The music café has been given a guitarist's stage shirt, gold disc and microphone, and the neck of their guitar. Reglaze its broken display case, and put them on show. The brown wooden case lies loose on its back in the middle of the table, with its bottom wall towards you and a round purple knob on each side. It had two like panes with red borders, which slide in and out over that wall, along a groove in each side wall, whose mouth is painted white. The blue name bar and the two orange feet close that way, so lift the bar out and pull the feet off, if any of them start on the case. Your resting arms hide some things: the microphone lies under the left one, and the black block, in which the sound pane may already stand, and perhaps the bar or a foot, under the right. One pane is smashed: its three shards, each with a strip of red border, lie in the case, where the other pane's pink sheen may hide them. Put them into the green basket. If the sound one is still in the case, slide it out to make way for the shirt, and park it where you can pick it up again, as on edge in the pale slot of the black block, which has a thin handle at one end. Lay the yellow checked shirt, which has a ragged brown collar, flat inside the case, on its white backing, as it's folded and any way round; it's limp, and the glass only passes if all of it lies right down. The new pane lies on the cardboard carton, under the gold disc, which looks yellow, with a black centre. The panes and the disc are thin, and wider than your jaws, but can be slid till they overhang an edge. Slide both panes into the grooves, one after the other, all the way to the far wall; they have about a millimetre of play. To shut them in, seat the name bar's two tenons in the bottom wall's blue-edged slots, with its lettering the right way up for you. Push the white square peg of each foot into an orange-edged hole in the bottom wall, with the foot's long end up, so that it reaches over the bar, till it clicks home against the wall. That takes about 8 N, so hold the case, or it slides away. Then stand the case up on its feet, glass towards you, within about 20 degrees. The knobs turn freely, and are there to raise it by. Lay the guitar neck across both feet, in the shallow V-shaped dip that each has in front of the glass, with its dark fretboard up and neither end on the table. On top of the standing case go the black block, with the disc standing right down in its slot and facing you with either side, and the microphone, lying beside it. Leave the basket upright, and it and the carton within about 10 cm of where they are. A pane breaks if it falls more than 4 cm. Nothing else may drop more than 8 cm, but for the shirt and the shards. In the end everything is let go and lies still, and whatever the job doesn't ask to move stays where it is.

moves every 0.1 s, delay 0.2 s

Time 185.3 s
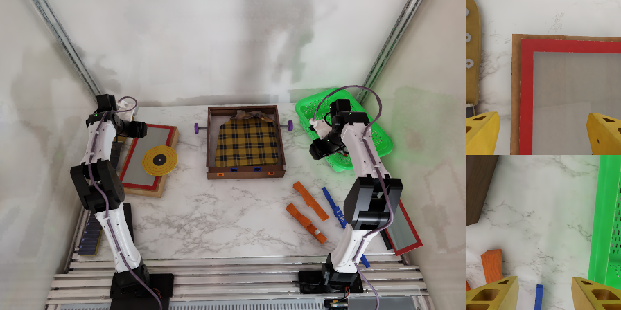C559 R580713376493598518591499541038 L402722413512585552599494487060

R525479457492504498505
R525480456491504498505
R530478451490504498500
R524479458492503498500
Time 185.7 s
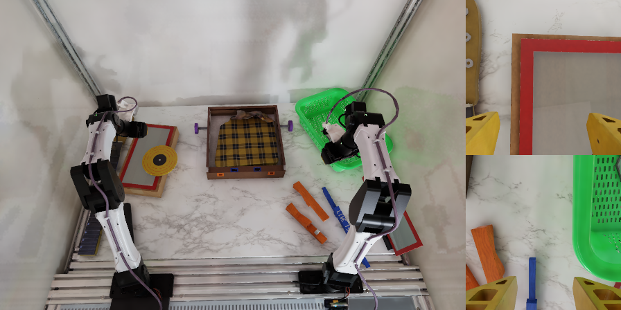C559 R588711369493599512594502535043 L402722413512585552599494487060

R523478458492503498500
R523476457492503498500
R529474453492503498500
R534471452493504498500
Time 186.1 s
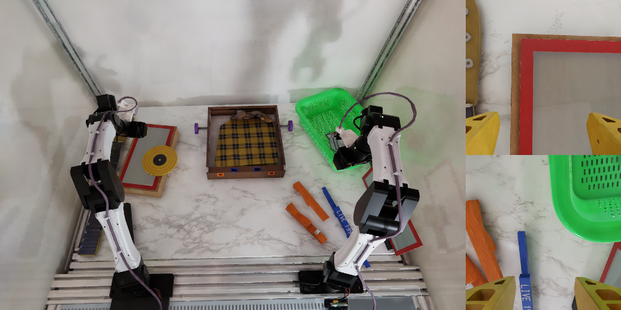C559 R597710362494600506596504529043 L402722413512585552599494487060

R535470453494503497500
R532469454494502497500
R519473463495500497500
R520474463496500497500
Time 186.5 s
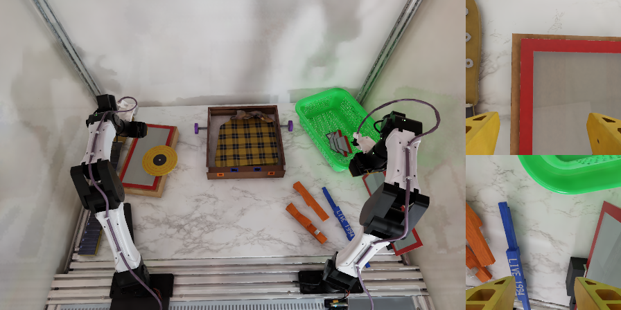C559 R608708353493600500597507522043 L402722413512585552599494487060

R522475462496500496500
R526474461496501496500
R522474465497501496500
R516476469497500496500
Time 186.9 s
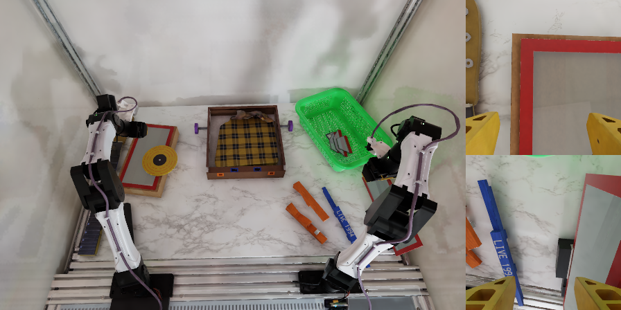C559 R617706347494600498598506518043 L402722413512585552599494487060

R511479471496499497500
R509480472496499497500
R509480473497499497500
R507482475497499497500
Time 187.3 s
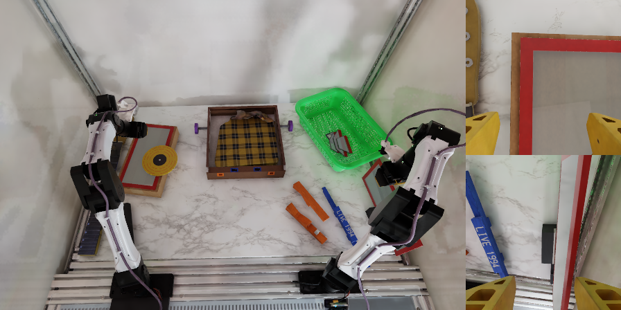C559 R625704342496600498599504516043 L402722412512585551599494487060

R504482477497499498500
R503481478497499498500
R502481479497499498500
R502482479496499498500
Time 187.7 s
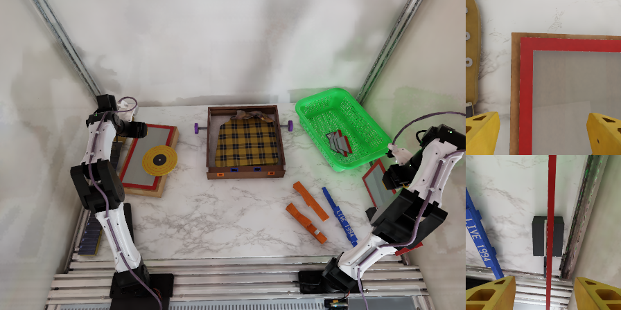C559 R629703339498600498599503515043 L402722412512585551599494487060

R501484479496500498500
R499485480496500499500
R496486482496499499500
R495486483496499499500
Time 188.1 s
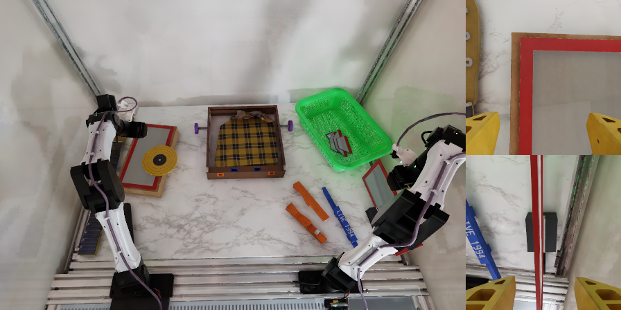C559 R632702337499600498599501514043 L402722412512585551599494487060

R494486484496499500500
R494486484496499500500
R494486484496499500500
R493487485497499500500
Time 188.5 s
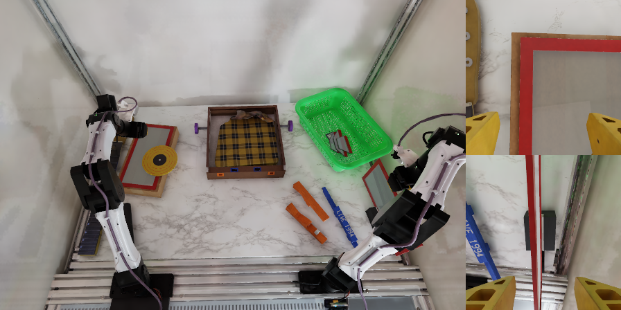C559 R632702337500600498599501515043 L402722412512585551599494487060

R491490485496500501500
R490491486496500502500
R490494487496500503500
R489497488496500504500
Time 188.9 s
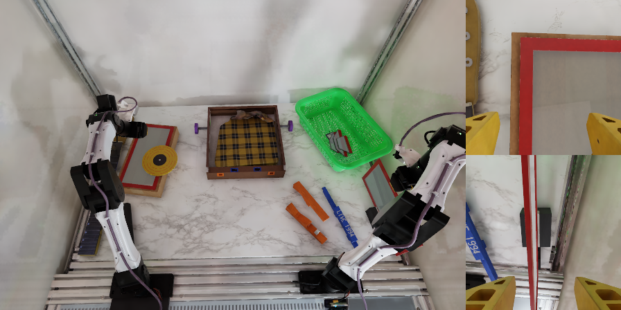C559 R633700336503600498599498515043 L402722412512585551599494487060

R489500489495500505500
R489501489495500505500
R489501489495500505500
R489501489495500505500
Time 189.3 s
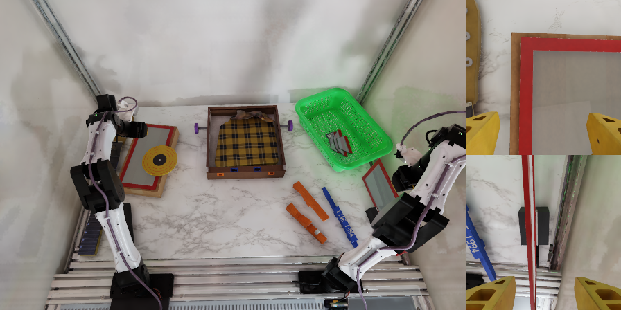C559 R633698336504600499599496515043 L402722412512585551599494487060

R489501489495500505500
R489501489495500505500
R489501489495500505500
R489501489495500505500
R489501489495500505500
R489501489495500505500
R489501489495500505500
R489501489495500505500
R489501489495500505500
R489501489495500505500
R493514493497501503500
R497525497499501501500
R501528501
R508525509504501497500
R515521516507501494500
R518520519508501492500
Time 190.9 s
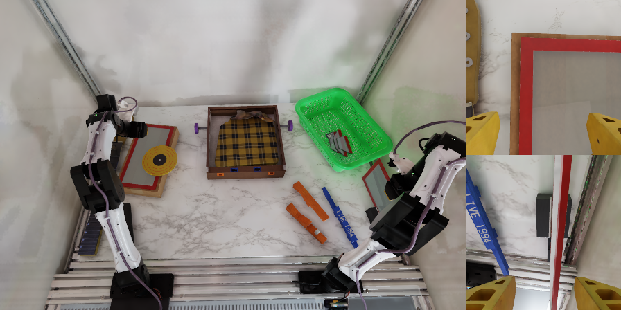C559 R628706329495599489599507515043 L402722412512585551599494487060

R522515524511501490500
R525514527512501489500
R526513528513501488500
R526514528513501488500
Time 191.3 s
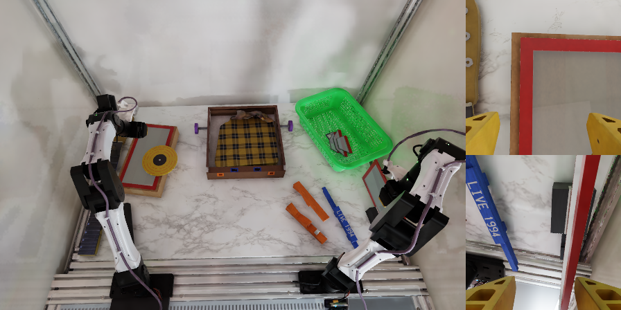C559 R625710326491598484598512515043 L402722412512585551599494487060

R526514528512501488500
R526514528512501488500
R526514529512501488500
R526512529513501488500
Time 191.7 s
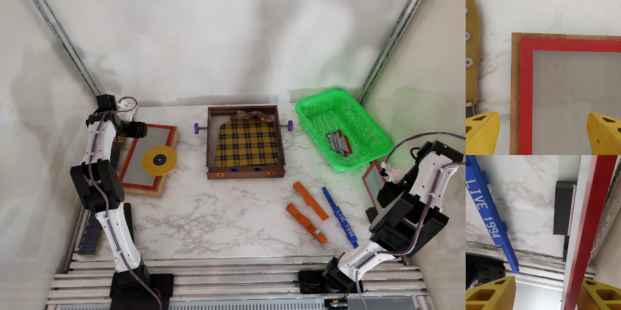C559 R624712325490598483598512515043 L402722412512585551599494487060

R527509530513501488500
R527507530513501488500
R527506530513501488500
R527506530513501488500
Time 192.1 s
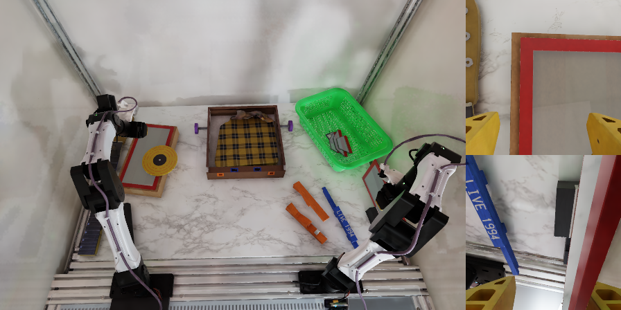C559 R624714325490598483598513514043 L402722412512585551599494487060

R527506530513501488500
R526506529513501488500
R524506526512501489500
R521505523510501491500
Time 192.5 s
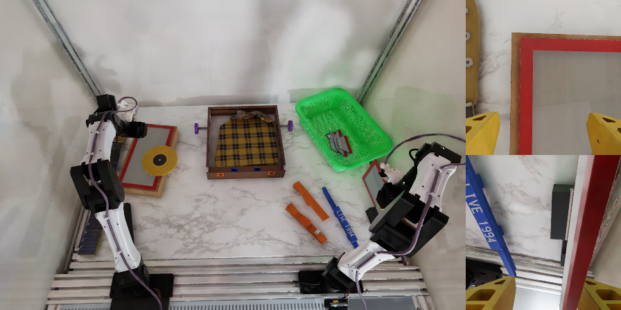C559 R625714326491598485598511515043 L402722412512585551599494487060

R518504519508500492500
R515502516507500493500
R512502513506500495500
R508502510504500496500
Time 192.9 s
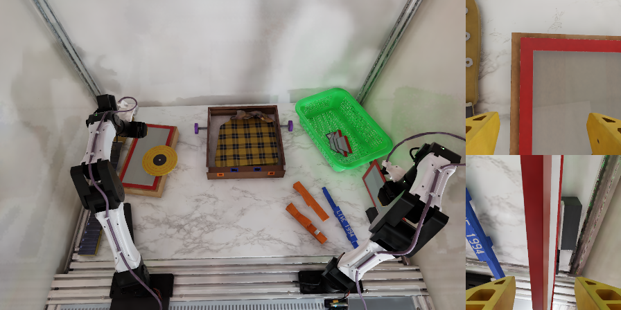C559 R628715330496599490599505515043 L402722412512585551599494487060

R505501506502500498500
R502501503
hold
hold
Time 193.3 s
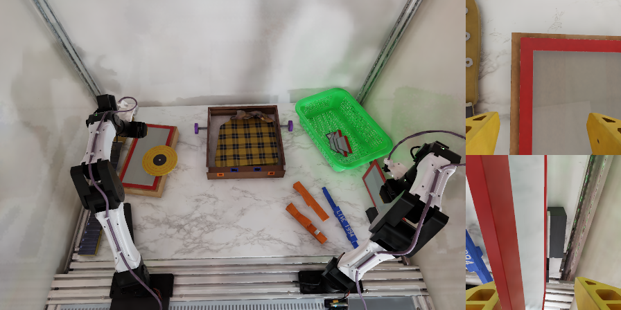C559 R631715332500600494599501515043 L402722412512585551599494487060

hold
hold
R500501499500500500460
R500501499500500500460
R500501499500500500479
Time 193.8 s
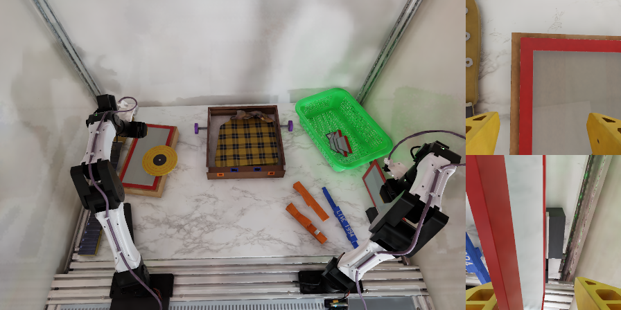C559 R631715333500600495599500515032 L402722412512585551599494487060

hold
hold
hold
hold
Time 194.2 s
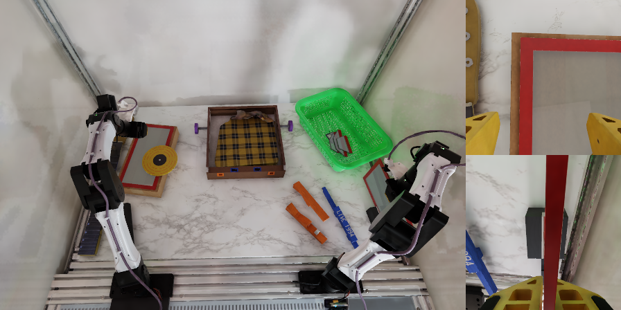C559 R630715333500600495599501514003 L402722412512585551599494487060

hold
R499500499499500501498
R498500498
R496497496498500502498
R494494493497500503498
R493480493496500503498
R493467492496500503498
R497460496498500501499
R499463498499500500499
R495462498504500496499
R491458497508501491499
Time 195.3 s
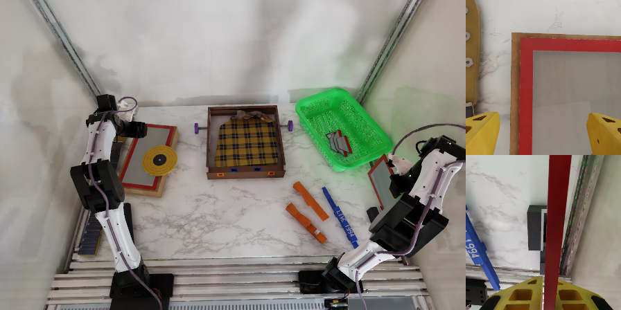C559 R631707333502600497599499514003 L402722412512585551599494487060

R487450500513501486499
R483439503518501482499
R478444513519499482499
R477456522519498484499
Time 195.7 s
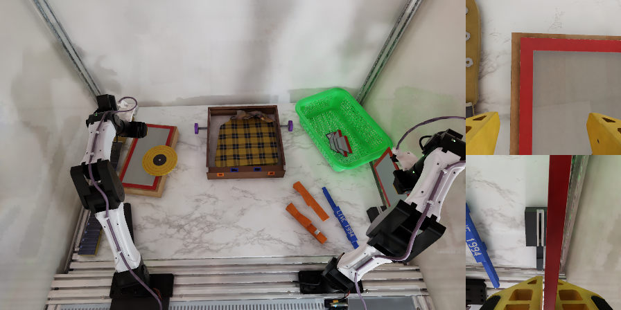C559 R629698334509599504599490514003 L402722412512585551599494487060

R480468527516497486499
R480475530516496487499
R479476531517496487499
R479474530518496487499
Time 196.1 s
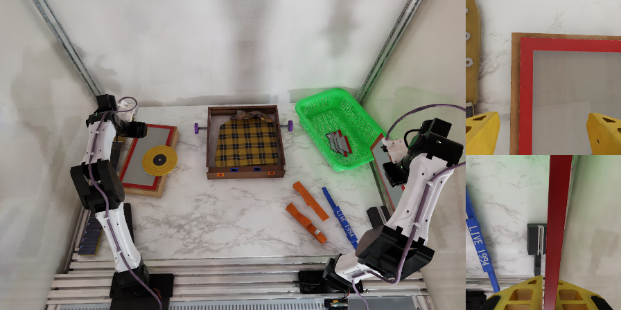C559 R618686339521595521595475518003 L402722412512585551599494487060

R478471531521496486499
R478469533522496485499
R481470531522496486499
R480468533523496486499
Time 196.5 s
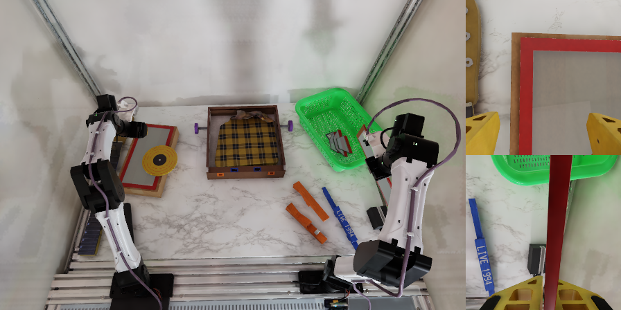C559 R609684346526591532591466523003 L402722412512585551599494487060

R480467534525496486499
R481467532524497487499
R478466532526497488499
R477464532527497487499
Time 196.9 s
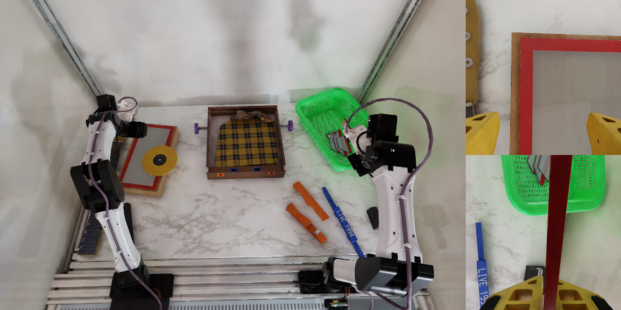C559 R597681353530583547584453528003 L402722412512585551599494487060

R477465530527497488499
R475463529528497489499
R474462529529497489499
R474462527529498490499
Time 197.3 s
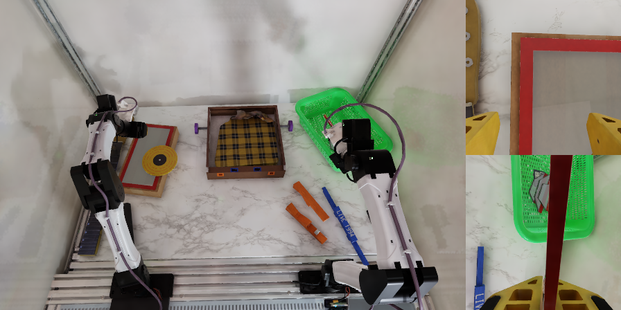C559 R586680359533573560576441529003 L402722412512585551599494487060

R471466524527497492499
R469469520525497492499
R466472517524496492499
R477470515522498495499
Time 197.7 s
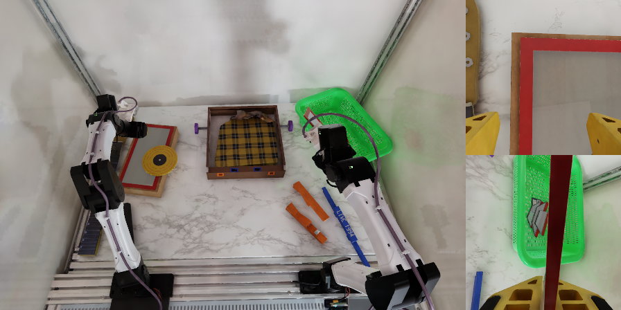C559 R574681363532562572567431529003 L402722412512585551599494487060

R477470513523499495499
R473468513525499494499
R465471512526497493499
R472470511523498496499
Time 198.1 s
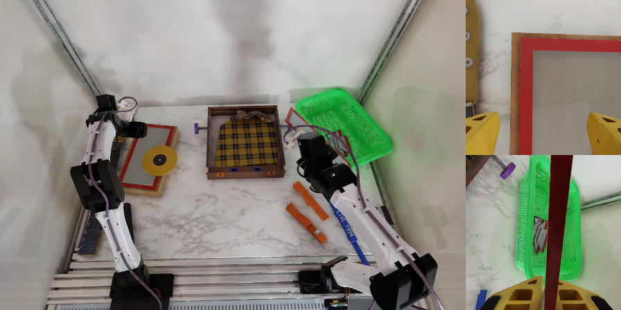C559 R565683365530554578560425529002 L402722412512585551599494487060

R475471509523500496499
R473474507523501496499
R464481504522499494499
R470482505519500496499
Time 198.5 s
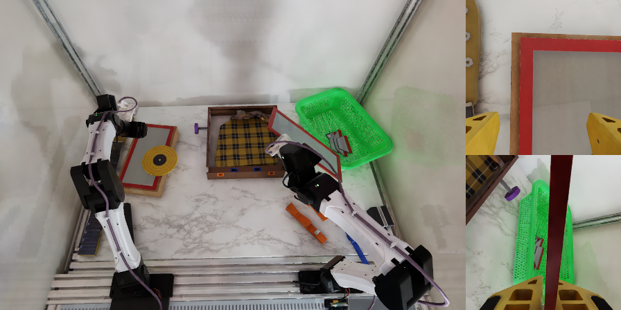C559 R554684365527543586551418525002 L402722412512585551599494487060

R473485503518501497499
R474487500518502497499
R468492495518500496499
R473490497516501498499
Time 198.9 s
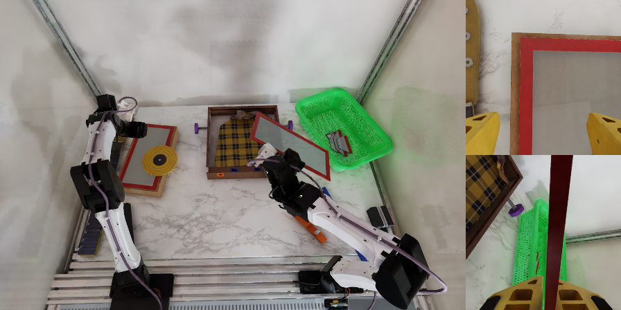C559 R543688364524533591541411521002 L402722412512585551599494487060

R476492495515501498499
R477492493515502499499
R472498488514500497499
R477496491512501499499
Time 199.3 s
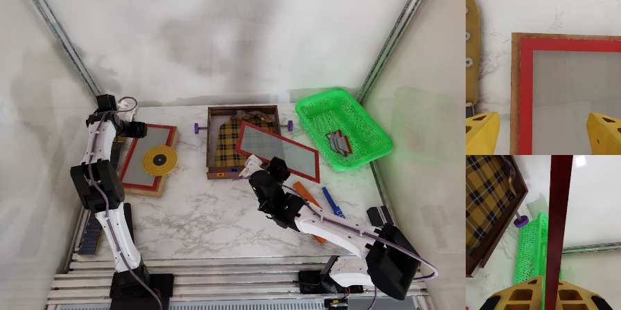C559 R533694360520523595531406516002 L402722412512585551599494487060

R480498490512501499499
R481499488512501499499
R477505484511499497499
R481502488509500499499
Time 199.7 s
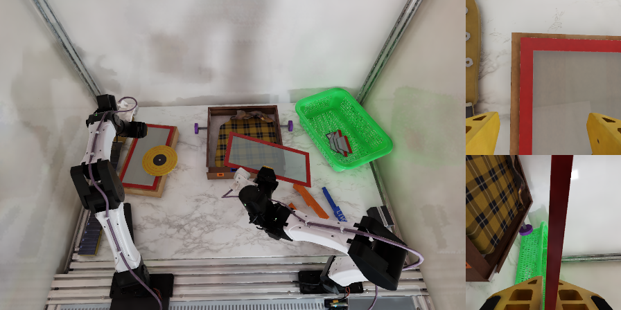C559 R525701355517517597521403514002 L402722412512585551599494487060

R482502487509500499499
R482503486510500500499
R479511481509498498499
R485505486508499500499
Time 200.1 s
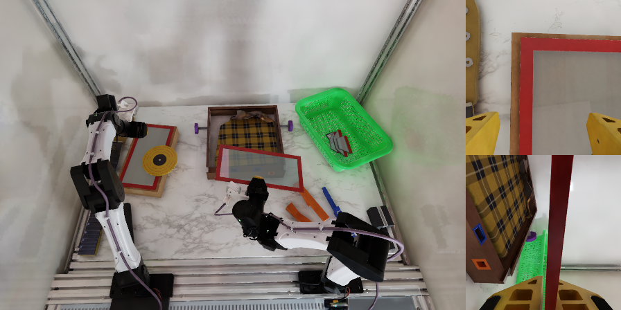C559 R518708350512513599511401512002 L402722412512585551599494487060

R485503486508498502499
R484501486509497504499
R482506484508495503499
R486504487506497503499
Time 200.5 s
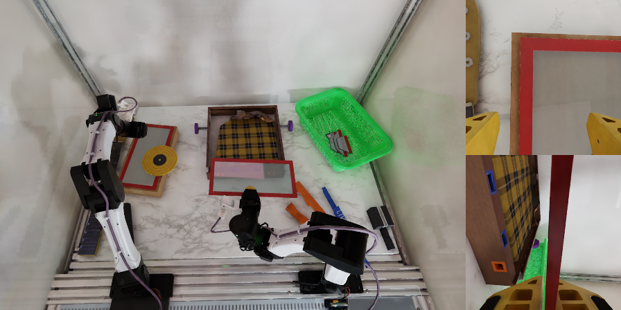C559 R512716345505509599502400509003 L402722412512585551599494487060

R492500496505500504499
R496498502504501506499
R498503504503502504499
R499503504503502504499
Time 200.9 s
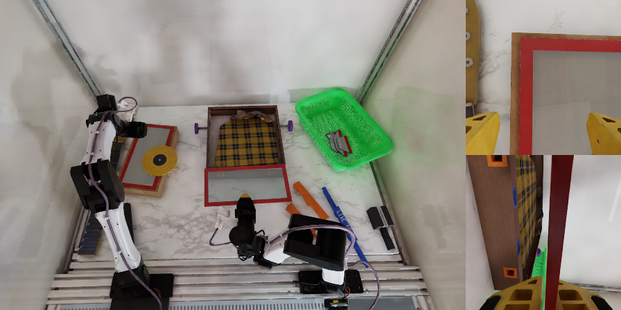C559 R509721342500507600496400507003 L402722412512585551599494487060

R498502505503502504499
R499500505503502505499
R499499506502502505499
R499499507502502505499
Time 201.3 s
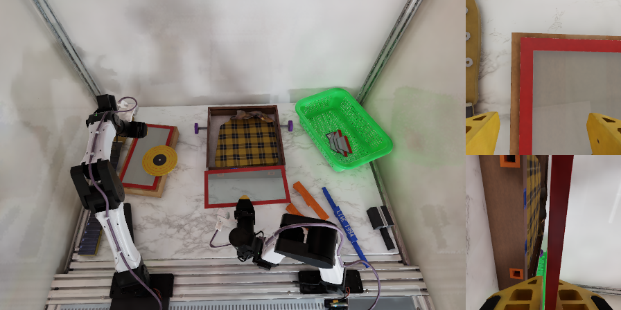C559 R509724342500508600493400508003 L402722412512585551599494487060

R499500508502502505499
R498500507502502505499
R497497506503501506499
R495493505503500507499
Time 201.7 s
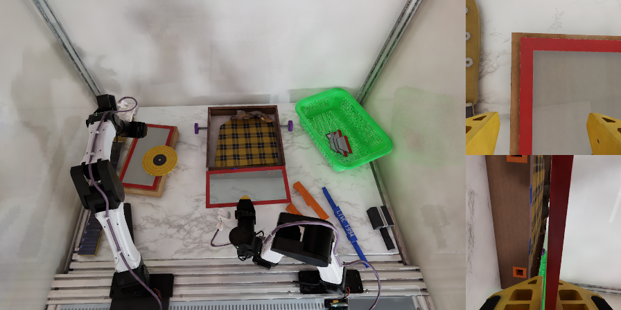C559 R510727343502508600492401508003 L402722412512585551599494487060

R494492504503500507499
R495492504503500507499
R495492504503500507499
R495492504503500506499
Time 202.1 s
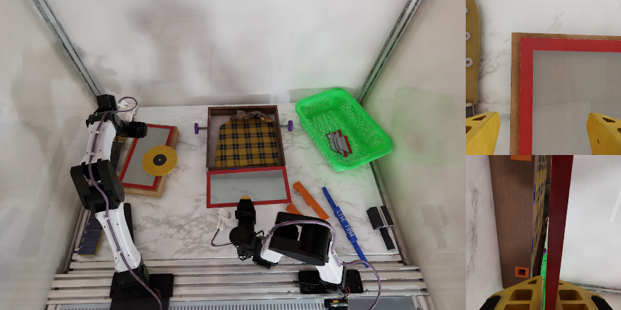C559 R510727343502508600492401508003 L402722412512585551599494487060

R495493503502500505499
R495494502501500504499
R496496501
R498498500
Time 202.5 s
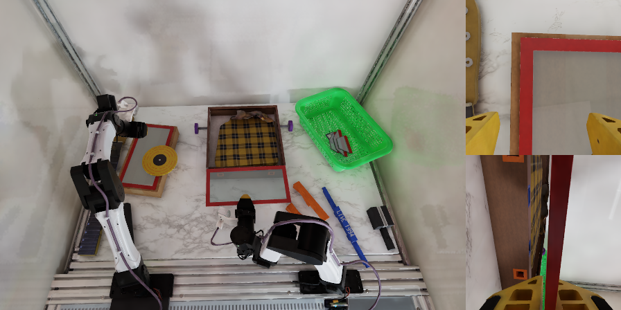C559 R509726344502506600496400506003 L402722412512585551599494487060

hold
hold
hold
R501503501
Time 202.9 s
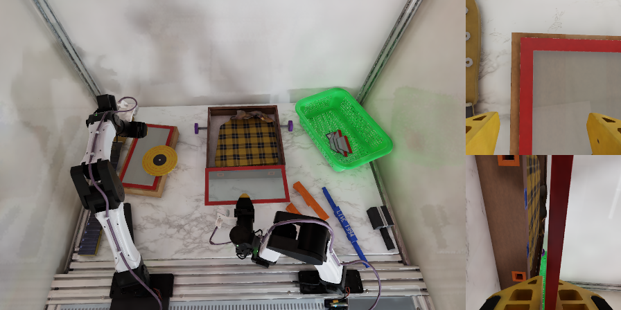C559 R509726344502506600497400506003 L402722412512585551599494487060

R502506501500500501499
R502507502
R504509502
R505511502
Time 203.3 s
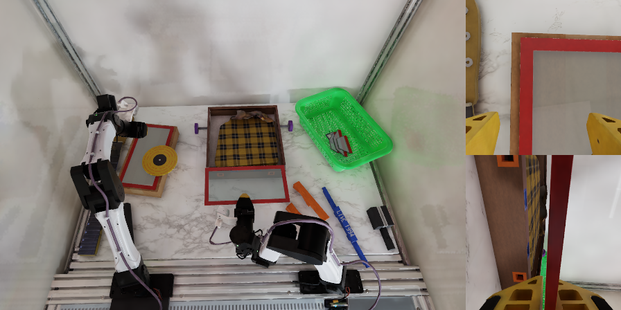C559 R509726344502506600498400506003 L402722412512585551599494487060

R505511501499500500499
R506511501
R505509500
R505509499
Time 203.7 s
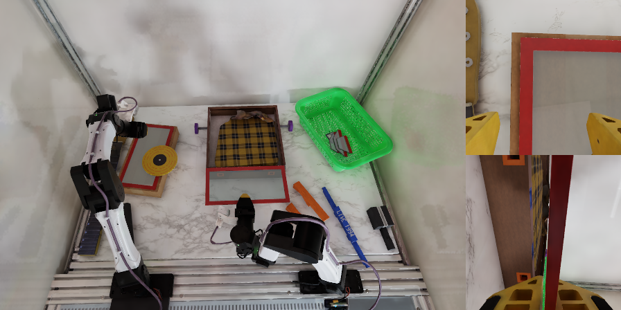C559 R509728345502506600498400506003 L402722412512585551599494487060

R505508499
R505507499
R505507499
R505506499
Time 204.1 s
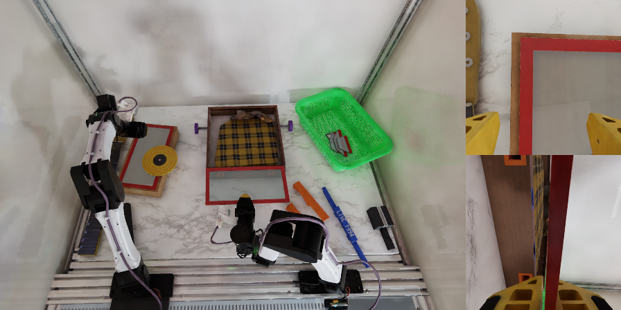C559 R509728345502506600499400506003 L402722412512585551599494487060

R505506499
R505504499
R503503499
R502501499
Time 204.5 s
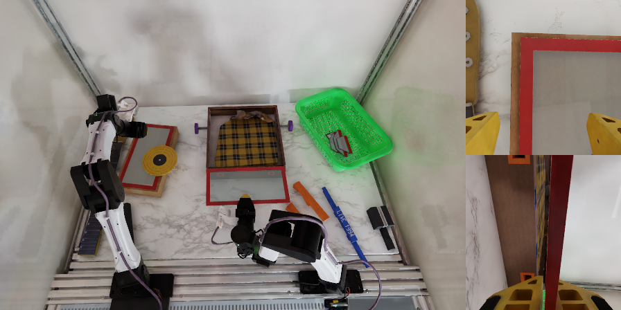C559 R510730345502507600498400507003 L402722412512585551599494487060

hold
hold
hold
hold
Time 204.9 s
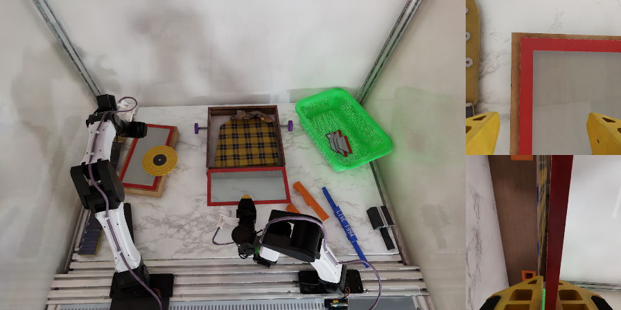C559 R510730345502507600498400507003 L402722412512585551599494487060

R500502500
R500504500
R500505500
R500504500
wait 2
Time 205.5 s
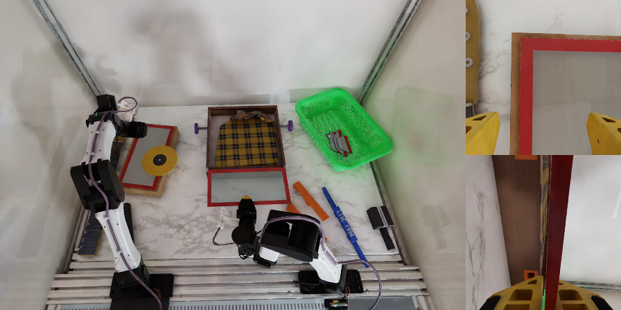C559 R510731345502507600497400507003 L402722412512585551599494487060

R499500500500501500514
R499501500500501500509
R499501500500500499507
hold
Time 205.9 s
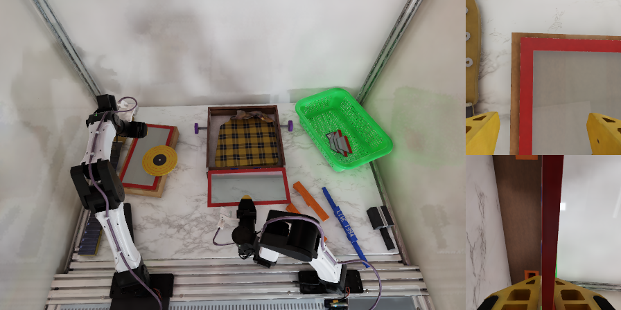C559 R510731345502507600498400507009 L402722412512585551599494487060

R498500502
R497500504
R497500507500499500500
R497500511
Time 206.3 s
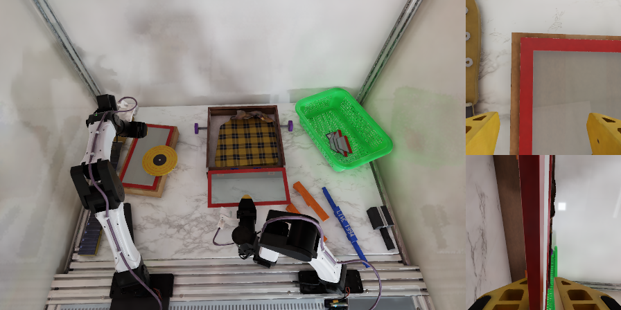C559 R510732345502507600498400507012 L402722412512585551599494487060

R496499514
R494498514
R493498511
R494499510
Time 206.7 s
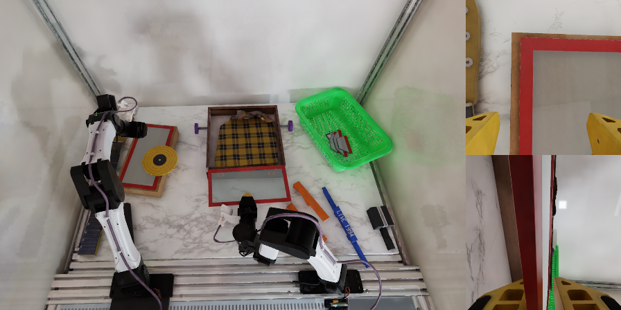C559 R511732347503507600499400507012 L402722412512585551599494487060

R496499510500499498500
R497499510
R496498507
R495499504
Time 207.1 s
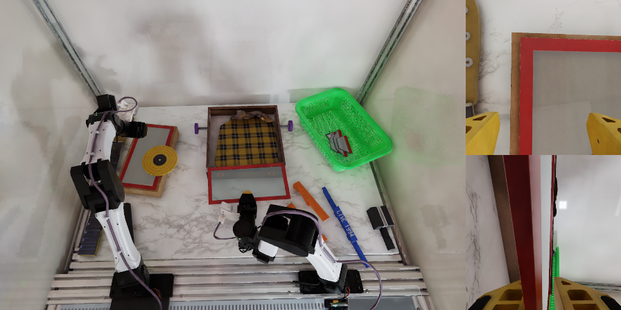C559 R511732350503507600499400507012 L402722412512585551599494487060

R494499503
R493498503
R493499504
R495499504
